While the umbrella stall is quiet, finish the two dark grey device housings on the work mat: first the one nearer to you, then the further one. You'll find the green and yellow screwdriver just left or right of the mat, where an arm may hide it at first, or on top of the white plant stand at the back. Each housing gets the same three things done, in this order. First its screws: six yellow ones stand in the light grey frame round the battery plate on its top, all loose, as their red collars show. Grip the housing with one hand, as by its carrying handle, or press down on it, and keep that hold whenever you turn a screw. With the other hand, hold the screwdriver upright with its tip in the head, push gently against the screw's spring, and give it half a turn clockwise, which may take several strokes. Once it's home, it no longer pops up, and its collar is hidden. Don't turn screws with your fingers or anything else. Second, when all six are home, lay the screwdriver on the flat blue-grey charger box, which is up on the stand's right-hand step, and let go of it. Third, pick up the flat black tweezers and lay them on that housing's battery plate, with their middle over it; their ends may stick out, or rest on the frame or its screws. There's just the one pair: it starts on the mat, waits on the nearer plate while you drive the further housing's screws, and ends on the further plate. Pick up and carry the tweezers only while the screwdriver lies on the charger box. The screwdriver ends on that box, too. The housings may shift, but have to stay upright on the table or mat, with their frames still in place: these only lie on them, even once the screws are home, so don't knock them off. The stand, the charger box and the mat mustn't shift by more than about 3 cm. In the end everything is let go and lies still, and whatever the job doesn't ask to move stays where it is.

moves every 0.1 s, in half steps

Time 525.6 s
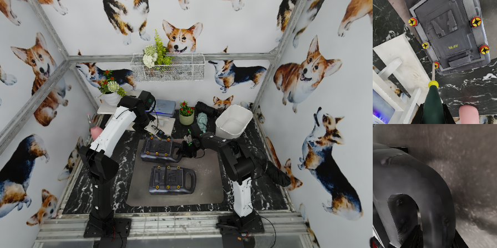C550 R489713367435576503575565494032 L450671382502596528450525417019

L496480495499374458490
L496480495497356453490
L497478497497346451490
L497478497496340449490
L497478497496338449490
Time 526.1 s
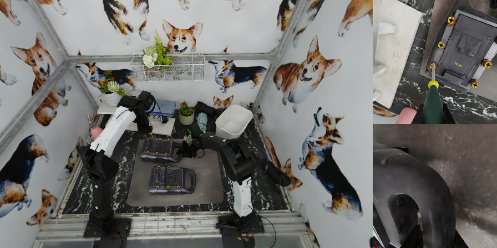C550 R489713367435576503575565494032 L450671382500596527534526409019

L497478499498336448490
L497480499496336449490
L497482499496334449490
L498482501496334449490
L500484500496334449490
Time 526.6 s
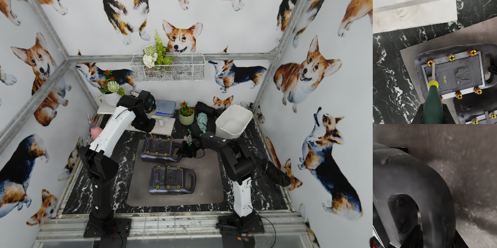C550 R489713367435576503575565494032 L450670381499597525597506478019

L499484503496336449490
L499488503496336449490
L499488504496336449490
L501488504496336449490
L501488504496336449490
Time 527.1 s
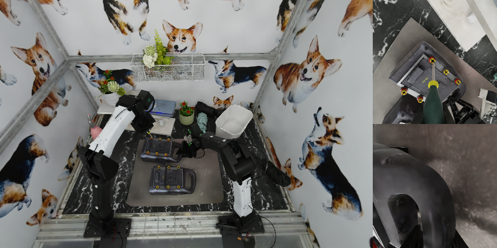C550 R489713367435576503575565494032 L449670380500597522571484568019

L501488504496336449490
L501488504498380461490
L503488501500424473490
L503488501501460483490
L503488501503480489490
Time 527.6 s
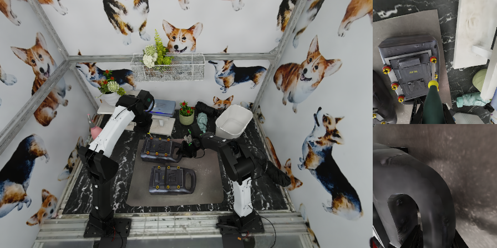C550 R489713367435576503575565494032 L450670381502598522519478596019

L503488501501490491490
L503490501502494493490
L500490500502496493490
L502488499
L502490499
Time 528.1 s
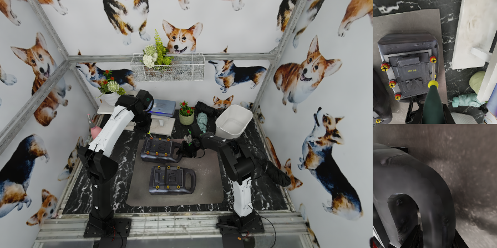C550 R489713367435576503575565494032 L449670381504598522513478597019

L504490499
L502490499
L499492498
L497496499
L497498499
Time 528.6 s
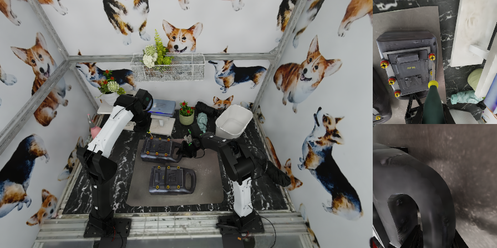C550 R489713367435576503575565494032 L450668381505597523513476596019

hold
L498504501
L498504501
L498504501
L498504501
L498504501
L498504501
L498504501
L498504501
L500504500
hold
L497504499
L495504497
L495506497
L496506499496500501490
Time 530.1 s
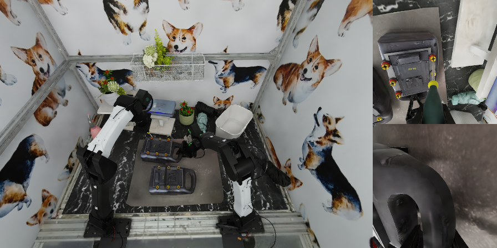C550 R489713367435576503575565494032 L450669381505597522514477596019

L496506501
L497508503498498501490
L496516506496498501490
L496524508494498502490
L497530509492498502490
L497536509490498503490
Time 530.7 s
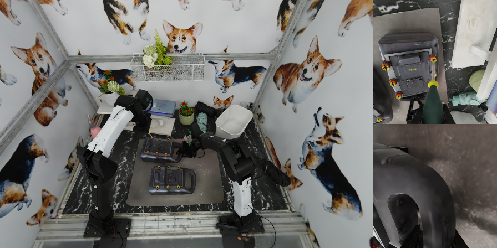C550 R489713367435576503575565494032 L449669381504598522514478597019

L495544512489498506490
L495546512489498506490
L495560516485496507490
L495576518482496508490
L495576516482542516490
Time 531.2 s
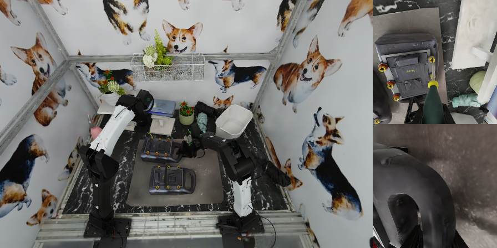C550 R489713367435576503575565494032 L450672383504598521516479597019

L491574511481586527490
L488552502486624534490
L488536489486644536490
L491530484485654538490
L491526480485660538490
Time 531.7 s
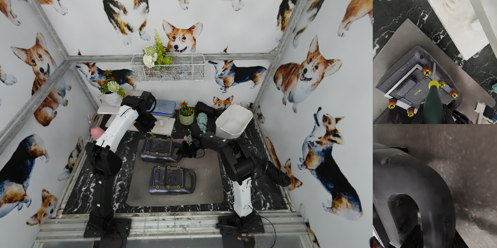C550 R489713367435576503575565494032 L450677386500598520579488560019

L491526480485662538490
L493524479485664538490
L493524479485664538490
L495524478485664538490
L495524478485664538490
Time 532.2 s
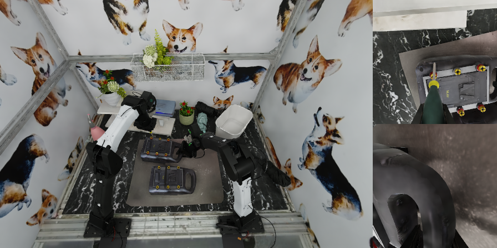C550 R489713367435576503575565494032 L449677387498597522595509469019

L497524478485666538490
L497524478485666538490
L499524477485666538490
L499526477485666538490
L498524475484666537490
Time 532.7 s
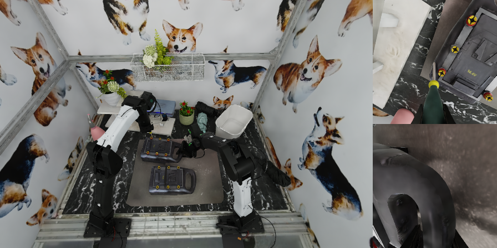C550 R489713367435576503575565494032 L448678388497597525523525406019

L500520473484666537490
L501514470484666535490
L504466459495622525490
L506420446507578510490
L504408442511542501490
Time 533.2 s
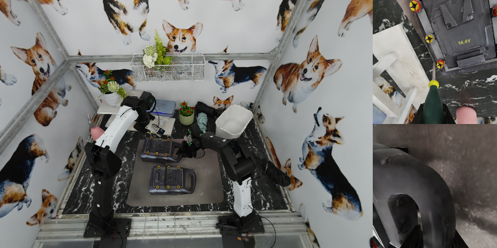C550 R489713367435576503575565494032 L447674386499596528449523417019

L508410447511524494490
L509448436503516495490
L510486425492514496490
L510500415488512495490
L513494429492510494490
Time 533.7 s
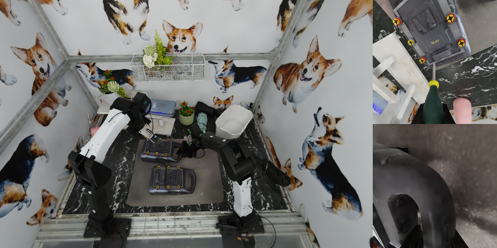C550 R489713367435576503575565494032 L445667373500596527441521422019

L514492441493508492490
L516498451493508492490
L514504453491506492490
L516504459492506494490
L516500465493504492490
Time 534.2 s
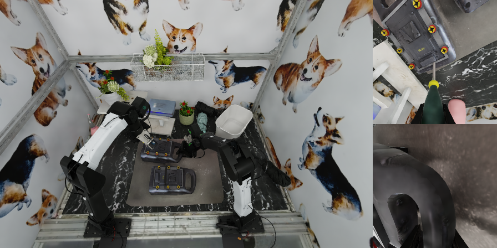C550 R489713367435576503575565494032 L445667366500597524438518423019

L517500467493504492490
L515500468493504492490
L515500468494504494490
L515500468493504492490
L514498470493502492490
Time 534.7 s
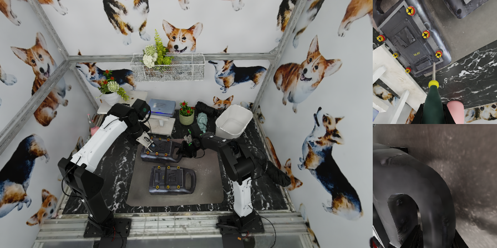C550 R489713367435576503575565494032 L445667362500598522437517424019

L513498477494456483490
L515496481496412474490
L515498482496374468490
L514498485495354464490
L512498486496342461490
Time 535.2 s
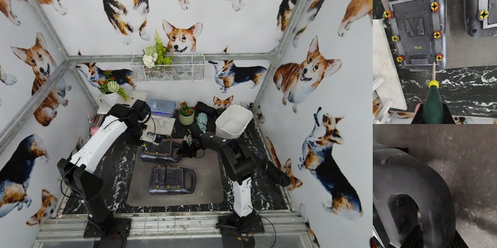C550 R489713367435576503575565494032 L445668361498598521488521403019

L512496486496338461490
L513496487496334461490
L513496489496334461490
L514496491498332461490
L517496493498332461490
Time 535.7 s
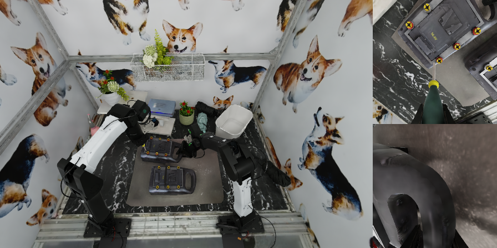C550 R489713367435576503575565494032 L444668360495598519576516437019

L515496495498332461490
L515496495498332461490
L515494495498332461490
L513494496498332461490
L514494498498332463490
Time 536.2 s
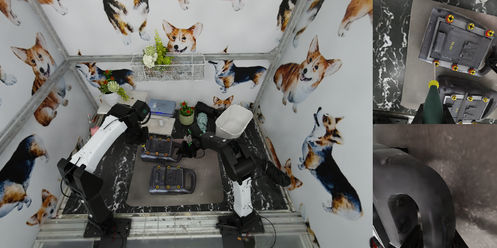C550 R489713367435576503575565494032 L445668359496599515595499530019

L512494498498332463490
L512494498498330463490
L510494499498330463490
L510494499499376471490
L510494499500422479490
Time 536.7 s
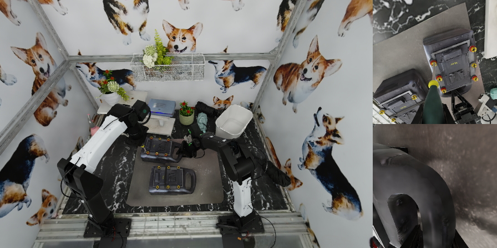C550 R489713367435576503575565494032 L446668359499599513535488593019

L510494499500458487490
L510494499501478489490
L510494499501488491490
L510494499500492494490
L508494498500496494490
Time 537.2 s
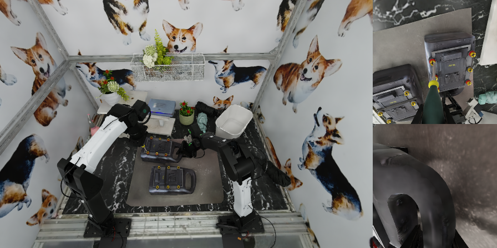C550 R489713367435576503575565494032 L447668359500599513522487597019

L506494498
L504496499
L502496499
L500496500
L498496501
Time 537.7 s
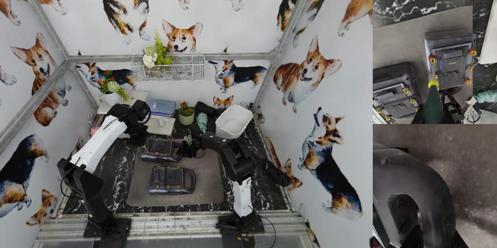C550 R489713367435576503575565494032 L447668359502599513521487597019

hold
hold
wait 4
L504508499499502503490
L507516496495504504490
L506522498493502504490
